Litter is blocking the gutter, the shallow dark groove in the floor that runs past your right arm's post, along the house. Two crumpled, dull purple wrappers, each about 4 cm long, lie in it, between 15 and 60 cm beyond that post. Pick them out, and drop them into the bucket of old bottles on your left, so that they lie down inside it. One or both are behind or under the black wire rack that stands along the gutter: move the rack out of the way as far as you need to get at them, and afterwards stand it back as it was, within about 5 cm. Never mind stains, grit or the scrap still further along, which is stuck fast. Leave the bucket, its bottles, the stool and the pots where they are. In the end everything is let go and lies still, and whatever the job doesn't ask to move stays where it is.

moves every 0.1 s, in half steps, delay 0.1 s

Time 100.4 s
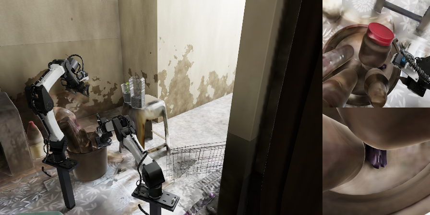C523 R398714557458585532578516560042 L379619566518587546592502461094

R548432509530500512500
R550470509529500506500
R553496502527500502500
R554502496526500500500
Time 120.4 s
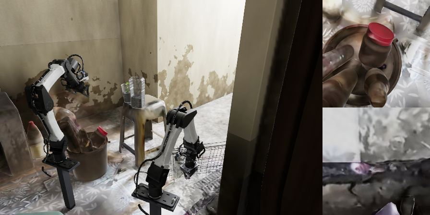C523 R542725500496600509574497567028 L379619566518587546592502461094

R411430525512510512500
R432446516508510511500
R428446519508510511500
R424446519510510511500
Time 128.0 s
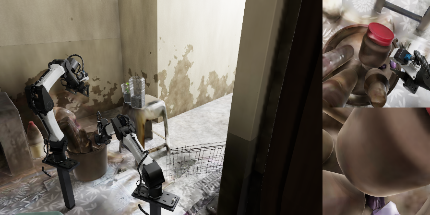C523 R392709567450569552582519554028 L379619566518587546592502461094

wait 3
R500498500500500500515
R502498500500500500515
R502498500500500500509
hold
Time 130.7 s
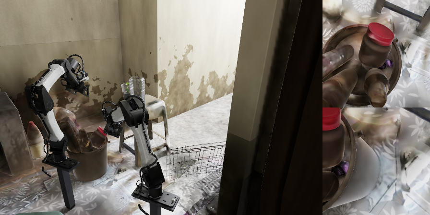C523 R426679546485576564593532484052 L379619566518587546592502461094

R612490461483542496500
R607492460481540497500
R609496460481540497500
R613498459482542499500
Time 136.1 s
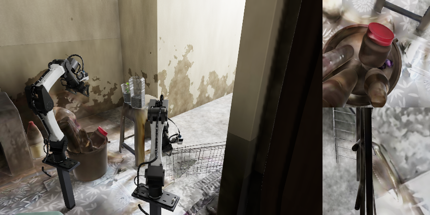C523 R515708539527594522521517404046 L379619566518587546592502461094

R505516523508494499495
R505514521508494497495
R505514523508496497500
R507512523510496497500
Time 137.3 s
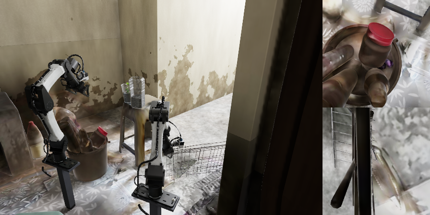C523 R517714542527594523522518404035 L379619566518587546592502461094

R499498508
hold
R500500500500500500466
R502502498500500500466
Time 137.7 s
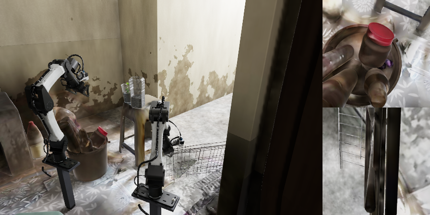C523 R517714543527593526523520405025 L379619566518587546592502461094

R502502498500500500485
R500502498500500500485
R500502498500500500485
hold
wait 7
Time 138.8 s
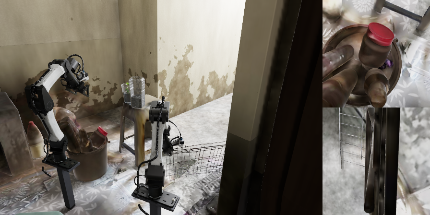C523 R517714544527593526523520405016 L379619566518587546592502461094

hold
R499488496
R499472496
R506460487498496500490
R511448476498494498490
R520444459498490498490
R527440448500486498490
R534444440502484498490
R540448442504482497490
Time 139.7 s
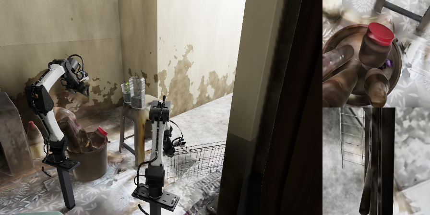C523 R520712536525594525528518406016 L379619566518587546592502461094

R542454441506482497490
R544456441508480497490
R543458437510478497490
R543458437510478499490
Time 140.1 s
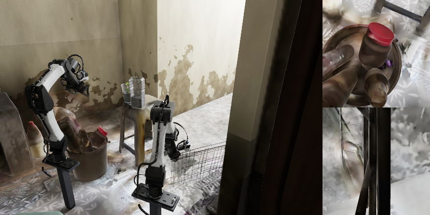C523 R525711523522594526537516408016 L379619566518587546592502461094

R531458461510482497490
R529458465512482496490
R531460461512482498490
R529462463512482498490
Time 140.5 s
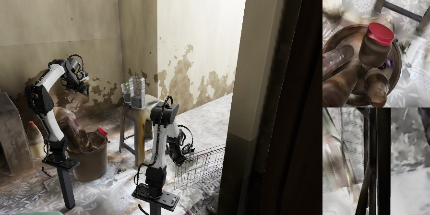C523 R530711512519594526544516412016 L379619566518587546592502461094

R532460459512480496490
R532462453512478496490
R526464460514480496490
R526464458514480496490
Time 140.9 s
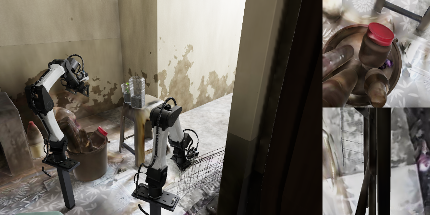C523 R535710500516595528551516415016 L379619566518587546592502461094

R528464455514478496490
R524464468514482496490
R521464465514480496490
R520464459513480494490
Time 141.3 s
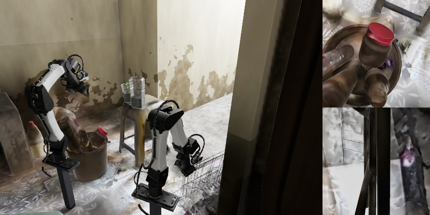C523 R538710489514595528556516419016 L379619566518587546592502461094

R517466449514478496490
R515466447514478496490
R511468454513478494490
R506470459513480494490
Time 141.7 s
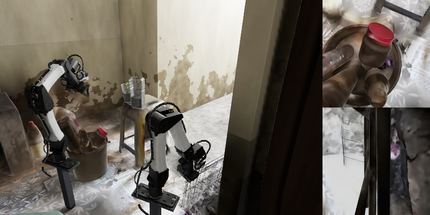C523 R541710477512595529560517422016 L379619566518587546592502461094

R501476467514480496490
R498482476516482496490
R497482492516484496490
R494488503516486498490
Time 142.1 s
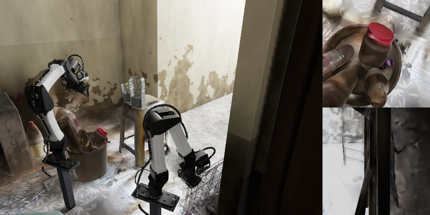C523 R541710467511595530563516424016 L379619566518587546592502461094

R498492512516488496490
R498496514516490498490
R498498516514488496490
R499502518514488496490
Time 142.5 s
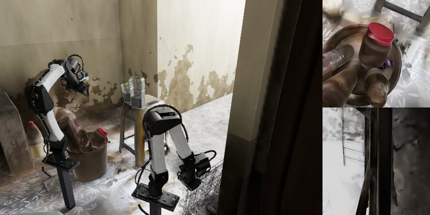C523 R540711465511594531564517425016 L379619566518587546592502461094

R501506518512488496490
R501508518510488497490
R500510516507488495490
R498506512505490495490
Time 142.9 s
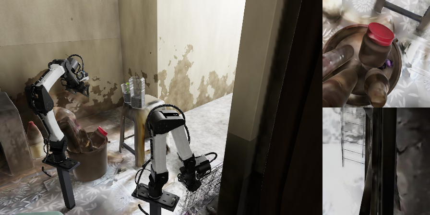C523 R541713466511593534563520425016 L379619566518587546592502461094

R497502508503490495490
R497500507501490496490
R497498507501490496490
R497498507501490496490
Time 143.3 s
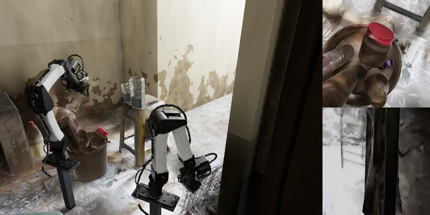C523 R541714467511593536564521426016 L379619566518587546592502461094

R497498507501490496490
R497498507501490496490
R497498507501490496490
R497498507501490496540
R497498507501490496540
R497498507502492498531
R497498505
R497498505
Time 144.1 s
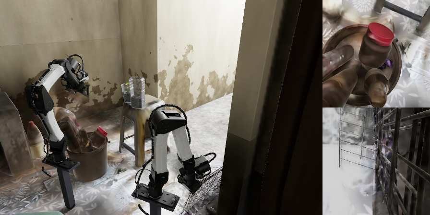C523 R541714467511593536567519429055 L379619566518587546592502461094

R497498505
R498498502
R495470491
R493442479500504502500
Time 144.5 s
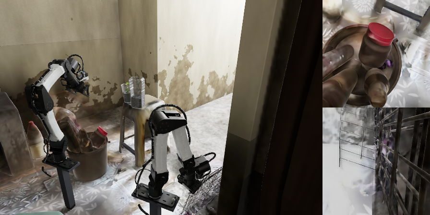C523 R541714467511593536568519429056 L379619566518587546592502461094

R489406465501506504500
R483388456501506508500
R470382450500506514500
R454382448499502520500
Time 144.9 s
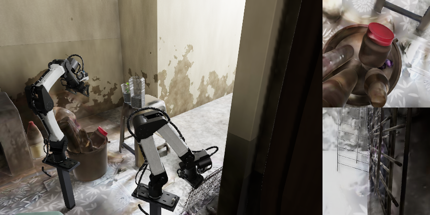C523 R543702463518591537567516427056 L379619566518587546592502461094

R446424463497500523500
R449462481499496522500
R453492495501496522500
R467492499502498516500
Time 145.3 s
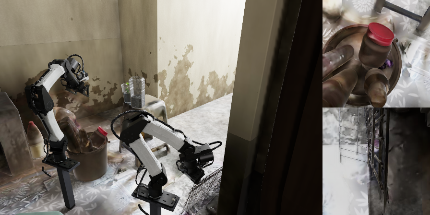C523 R541689457516592535565516426056 L379619566518587546592502461094

R482488503503498510500
R488488502503500506500
R496488503
R500490502
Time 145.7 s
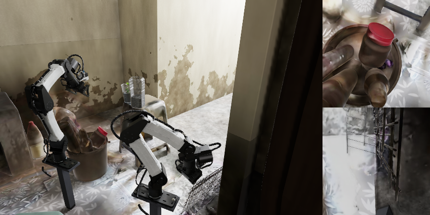C523 R538688457511593535565520427056 L379619566518587546592502461094

R502492502
R504494499
R504496499
hold
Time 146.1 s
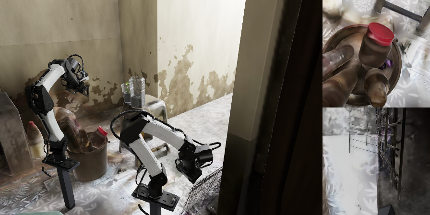C523 R538687457511593536565521427056 L379619566518587546592502461094

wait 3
R508528503502500500500
R517558506504502501500
R519582507507502503500
R520596511506502501492
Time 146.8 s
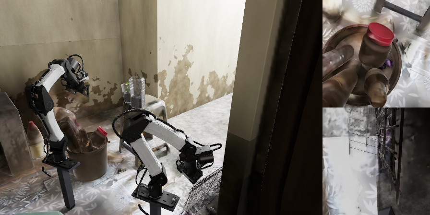C523 R539691457509593536564523427056 L379619566518587546592502461094

R527586516505502493492
R531572520506500489500
R529560522504502489500
R522550525504500489500
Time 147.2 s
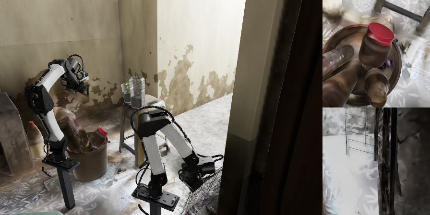C523 R540703458506592538562526426048 L379619566518587546592502461094

R514544524503500492500
R507538519503502493500
R504534514
R499530510502502498492
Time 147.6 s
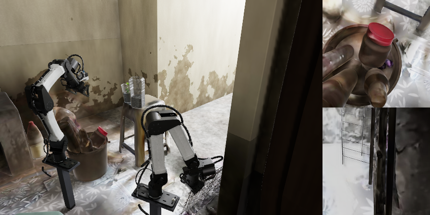C523 R543708461509592539564525427048 L379619566518587546592502461094

R497530510500500500492
R493530509
R491532509
R491528507
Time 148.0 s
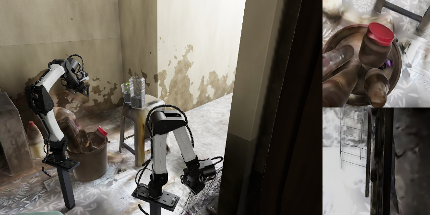C523 R544711463510591539564525427041 L379619566518587546592502461094

R488522504
R488518502
R486518500498502502493
R484518498498502502494
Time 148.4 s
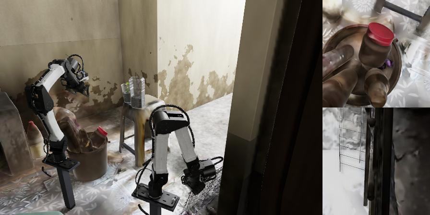C523 R545712464511591540564524427039 L379619566518587546592502461094

R482518499
R484514498
R494508499
R502504498
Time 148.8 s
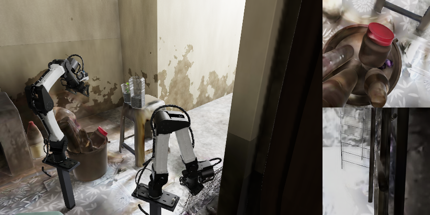C523 R543714464510591540563525427035 L379619566518587546592502461094

R502502498498500498465
R499502496498500500465
R497502496498500500485
R497502496498500500485
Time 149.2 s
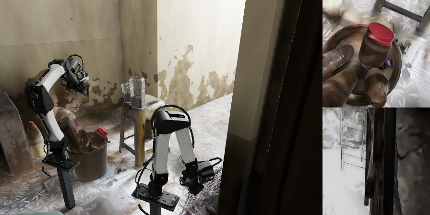C523 R543714464510591540563525427016 L379619566518587546592502461094

R499502496498500500485
R497502496
R497502496
R497502496
R499502496
R497502496
R497502496
R497502496
R499502496
R496496499496498501490
R494490501496494499490
R491484505496492499490
R491478507493490497490
R491476507493490497490
R491474509495490497490
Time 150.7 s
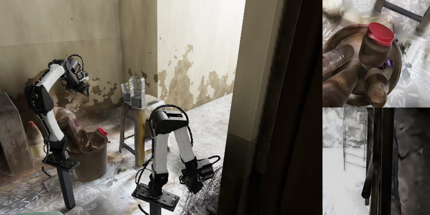C523 R543713465511592539565523428016 L379619566518587546592502461094

R490472512498490498490
R486470514500488500490
R485470518500488500490
R485468520502488502490
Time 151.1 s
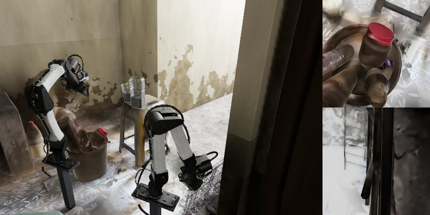C523 R542711466512593536568518429016 L379619566518587546592502461094

R487472520502488502490
R490476518505490503490
R492478515507492503490
R494480515507492503490
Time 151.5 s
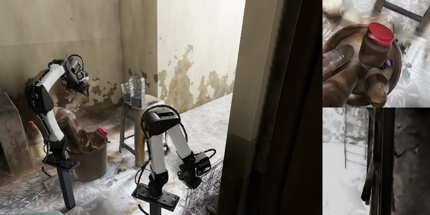C523 R541710466512593534569517429016 L379619566518587546592502461094

R494480515507492503490
R494480515507492503490
R496480515507492503490
R498484514508492501490
